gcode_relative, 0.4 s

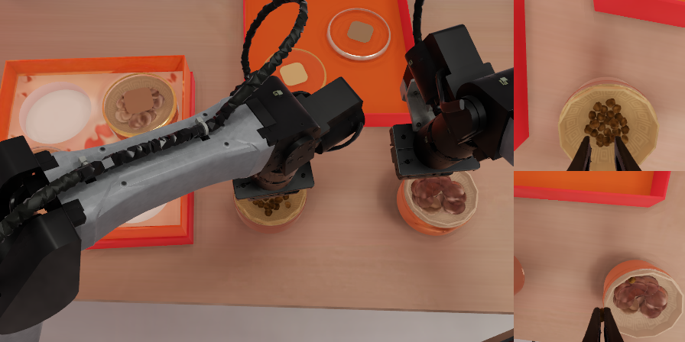R 274 -213 104, 19 5 -98, 10 -99 -3, 6. L 257 -13 76, 19 6 -98, 18 -98 -2, 24. Camera -4 0 725, 39 0 -92, 0 -100 0

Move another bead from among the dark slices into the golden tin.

T1 G91 G1 X-12.5 Y105.1 Z-4.3 A-0.3 B-0.2 C5.1 S0.0
T2 G91 G1 X6.8 Y117.4 Z20.2 A-1.8 B-0.9 C6.0 S25.2
